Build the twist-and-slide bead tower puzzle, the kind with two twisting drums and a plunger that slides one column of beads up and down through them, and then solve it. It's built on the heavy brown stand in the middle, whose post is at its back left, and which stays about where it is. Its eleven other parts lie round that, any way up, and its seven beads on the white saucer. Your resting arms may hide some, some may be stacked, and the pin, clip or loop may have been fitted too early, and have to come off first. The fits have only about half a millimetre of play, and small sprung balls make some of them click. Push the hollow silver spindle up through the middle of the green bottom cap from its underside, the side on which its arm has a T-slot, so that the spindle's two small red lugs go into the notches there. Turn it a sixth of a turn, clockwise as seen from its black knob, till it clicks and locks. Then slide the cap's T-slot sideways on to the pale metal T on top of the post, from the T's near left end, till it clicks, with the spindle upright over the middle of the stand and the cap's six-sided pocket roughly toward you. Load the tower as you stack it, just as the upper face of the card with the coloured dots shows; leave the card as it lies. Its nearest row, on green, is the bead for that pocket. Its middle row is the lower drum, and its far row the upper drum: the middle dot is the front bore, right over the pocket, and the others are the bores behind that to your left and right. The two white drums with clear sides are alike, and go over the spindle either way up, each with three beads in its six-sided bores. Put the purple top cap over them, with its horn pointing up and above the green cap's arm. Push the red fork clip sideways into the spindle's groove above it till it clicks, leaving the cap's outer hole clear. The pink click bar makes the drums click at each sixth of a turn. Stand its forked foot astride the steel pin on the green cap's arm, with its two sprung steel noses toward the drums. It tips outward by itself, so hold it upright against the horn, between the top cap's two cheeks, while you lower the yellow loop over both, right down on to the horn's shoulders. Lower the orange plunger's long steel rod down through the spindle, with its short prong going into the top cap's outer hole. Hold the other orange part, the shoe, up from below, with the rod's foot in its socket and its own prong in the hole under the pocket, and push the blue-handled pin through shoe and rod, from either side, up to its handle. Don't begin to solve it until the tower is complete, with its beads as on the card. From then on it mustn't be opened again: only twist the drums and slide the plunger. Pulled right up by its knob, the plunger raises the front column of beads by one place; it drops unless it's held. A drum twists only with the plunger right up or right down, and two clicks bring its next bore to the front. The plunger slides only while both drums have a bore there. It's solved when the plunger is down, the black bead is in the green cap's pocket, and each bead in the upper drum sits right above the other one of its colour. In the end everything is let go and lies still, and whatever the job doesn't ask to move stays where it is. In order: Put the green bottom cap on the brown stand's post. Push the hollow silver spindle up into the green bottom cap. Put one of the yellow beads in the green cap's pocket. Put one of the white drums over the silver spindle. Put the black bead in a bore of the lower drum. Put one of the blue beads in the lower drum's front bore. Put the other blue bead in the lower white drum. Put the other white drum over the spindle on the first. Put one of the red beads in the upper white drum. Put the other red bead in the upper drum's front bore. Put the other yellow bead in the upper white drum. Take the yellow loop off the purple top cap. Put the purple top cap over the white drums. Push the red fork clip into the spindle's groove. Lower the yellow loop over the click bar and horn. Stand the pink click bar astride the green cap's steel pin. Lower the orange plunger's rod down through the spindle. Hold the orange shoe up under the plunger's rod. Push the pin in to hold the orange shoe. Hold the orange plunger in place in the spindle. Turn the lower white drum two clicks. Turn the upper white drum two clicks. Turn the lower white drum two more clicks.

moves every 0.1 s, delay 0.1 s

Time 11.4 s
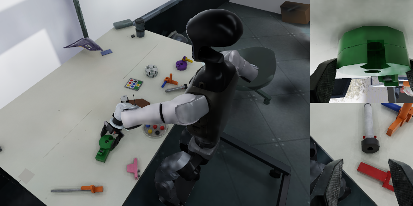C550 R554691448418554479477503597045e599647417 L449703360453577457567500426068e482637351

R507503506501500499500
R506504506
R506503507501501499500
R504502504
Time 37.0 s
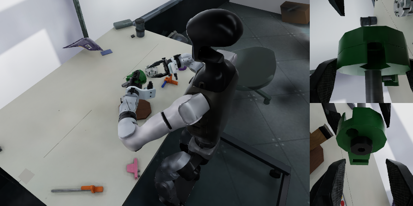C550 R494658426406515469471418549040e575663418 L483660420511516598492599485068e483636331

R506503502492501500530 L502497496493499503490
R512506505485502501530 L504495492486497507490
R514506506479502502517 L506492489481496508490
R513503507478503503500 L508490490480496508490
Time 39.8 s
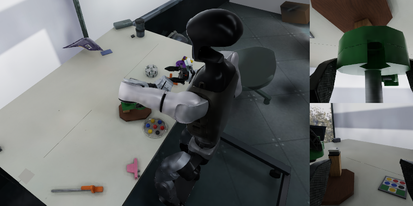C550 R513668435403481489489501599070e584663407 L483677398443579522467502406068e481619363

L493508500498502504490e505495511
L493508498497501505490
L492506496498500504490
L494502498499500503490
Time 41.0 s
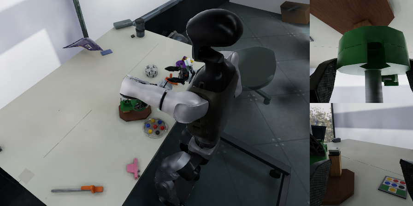C550 R513668435403481489488501599070e584663407 L482680398440577523463499407068e483619366

hold
hold
L500500502
L499500504
L499500505
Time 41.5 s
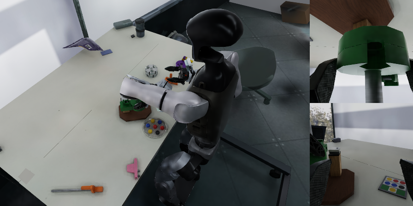C550 R513668435403481489488501599070e584663407 L481680398440577523463499407068e483619366

L500500506
L501500506e504495507
L501500505e504495508
L500500502
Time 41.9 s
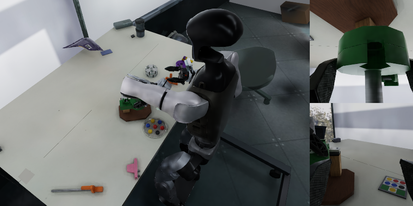C550 R513668435403481489488501599070e584663407 L481680400440576523463499407068e483618367

hold
L500500502
L500499503
L500499503
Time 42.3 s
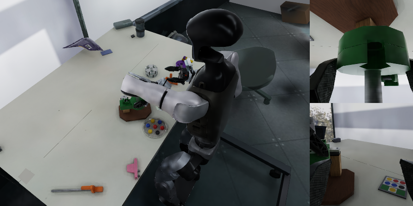C550 R513668435403481489488501599070e584663407 L481680400440577522464499407068e484617368

L500499504
L500499504
L500499504
L501499504
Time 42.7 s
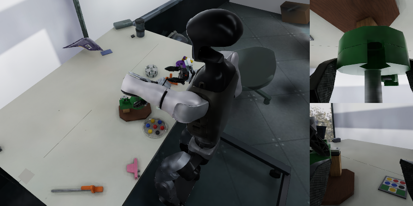C550 R513668435403481489488501599070e584663407 L480680401440577522464498407068e484617368

L501499504e503497506
L500499504
L499500503
L499500503
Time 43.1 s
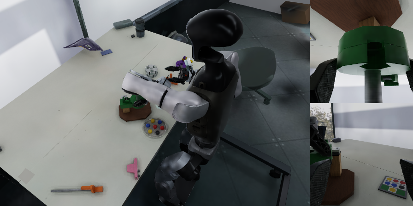C550 R513668435403481489488501599070e584663407 L481680402440577523463499407068e484616369

L499500503
L500499503
L500499503
L500499503
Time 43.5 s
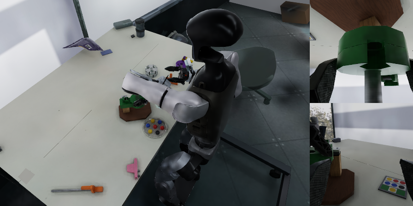C550 R513668435403481489488501599070e584663407 L480680402440577522464498407068e484616369

L500499503
L500499502
hold
hold
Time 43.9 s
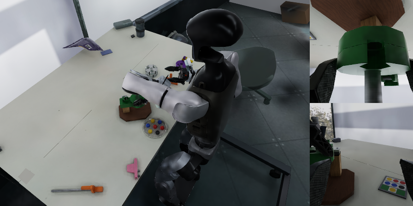C550 R513668435403481489488501599070e584663407 L480680403440577522464499407068e485616370

L500500503
L499500505501499500490
L499500506
L498500507
L498500508
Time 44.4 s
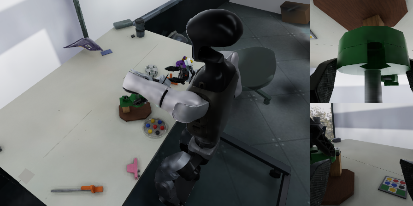C550 R513668435403481489488501599070e584663407 L480680404440577522464499407068e485617370

L498500508
L499500507
L499500507
L499500507
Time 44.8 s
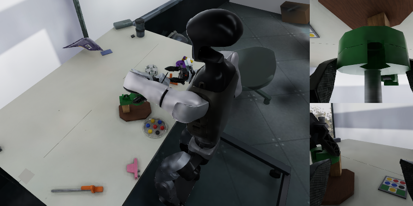C550 R513668435403481489488501599070e584663407 L480680407440577522464499407068e485617371

L498500508
L498500507
L499500506
L499500504
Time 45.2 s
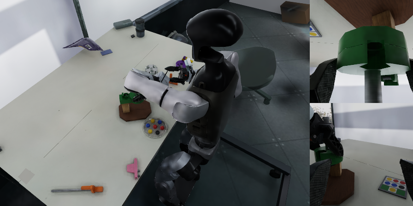C550 R513668435403481489488501599070e584663407 L479680409440577522464499407068e486617372

L499500503
L499500502
L500500500500500500490
hold
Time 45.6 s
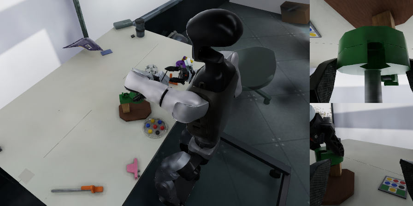C550 R513668435403481489488501599070e584663407 L479680409440577521465498406068e486617372

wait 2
R497506502493498502462 L500500500500500500514
R494511504485497505462 L500501500500500500512
R491514503480495505476 L500501500500500500508
R490516500478494503495
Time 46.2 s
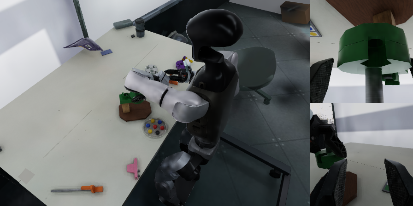C550 R512670436404476489486511598035e581664408 L479680409440577522465499406078e486617372

R487515495479492501500 L501500498
R485514491479490500500 L502499498
R483511484480488497500 L505495497
R482510479481487496500 L507492497
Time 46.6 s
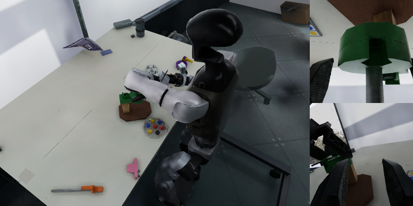C550 R507675434405472486477534591032e576666410 L479679409440577522465499406078e486616372

R481507472484485494500 L509490496
R480504468486484493500 L510490496
R483502461488482491500 L513485494
R484500458491481491500 L516481493
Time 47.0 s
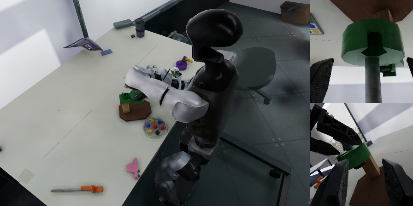C550 R501678425406475476466554577032e574666410 L482676408439576522465499406078e487614372

R490500470495487494500 L513486494
R492501468497487493500 L508486494503498493500e497485492
R493500464499486492500 L505483494506496487500e490483480
R494499467499487493500 L504485494505496487500
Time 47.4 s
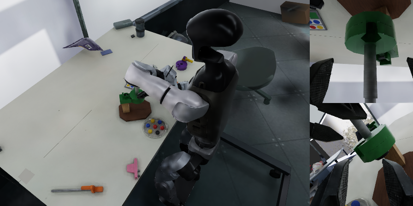C550 R498678414409481462460563567032e574666410 L485669407442578523467502406078e487610371

R496500466501486492500 L507487495505497486500
R497500461502485491500 L507485496506497485500
R498499466502487493500 L505488496505497487500
R500499465504487492500 L507489497506498486500
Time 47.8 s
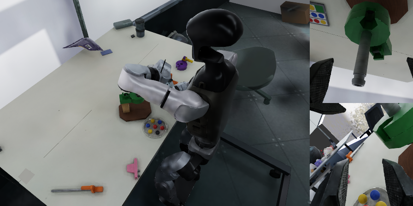C550 R496679404414490450457567560032e575665411 L485664405451584525474513404078e483606363

R502501462506485491500 L506488498507496484500
R502499469505488493500 L504490498506497487500
R503500468506487493500 L505490500506497486500
R505502464508486492500 L503489499507495484500
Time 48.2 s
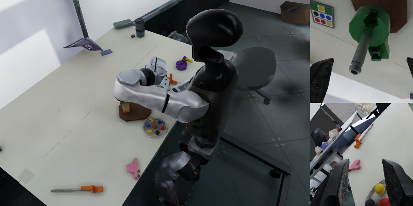C550 R497679391423502436455569557032e575665412 L486660404465589530483525405078e480606353

R508503460511484491500 L501488499509493481500
R510503461512484490500 L501487500510493481500
R511505465514484490500 L500488501510493481500
R511506468515484491500 L500489502509492481500
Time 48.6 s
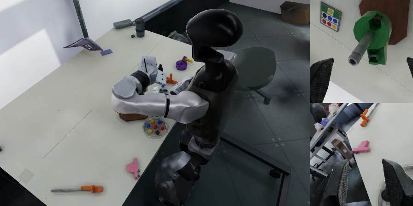C550 R499680379436519425453567557032e572665414 L486656403481591536499537407078e479608345

R512508473516485492500 L499490502509492480500
R512508476517486492500 L497491502509491480500
R512508481518487493500 L496492502509491480500
R511509484518487493500 L496492502509491481500
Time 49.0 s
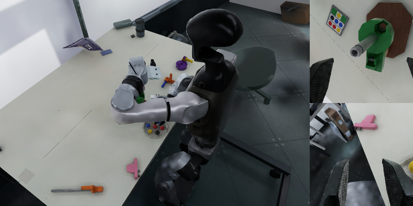C550 R503683371453540421450561561032e565666416 L485654403497590544519543412078e479610338

R510509489519488494500 L494493502509491481500
R509509491519488494500 L494494502509491480500
R507509496520489495500 L493495502509491480500
R505509499520489495500 L492495501509491480500
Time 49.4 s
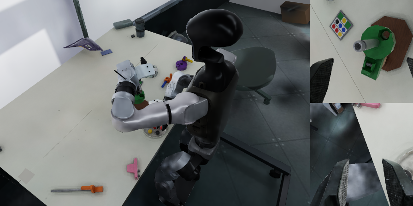C550 R505686367467560427445550567032e555665415 L482653403512585552540544419078e479614333

R503509503521490496500 L491496501509491480500
R503508503520489495500 L491496501509491480500
R502506503518490495500 L490496500509491480500
R499506506519491496500 L489496500509491480500
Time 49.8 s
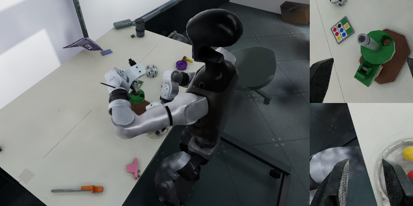C550 R505689369477579443438533571032e543660417 L479653403524576560559538429078e480617330

R496505508519491497500 L487497499509491480500
R493504510520491498500 L488497498508491480500
R489504512520493498500 L488498498508492479500
R487503513520493498500 L488498497509492479500
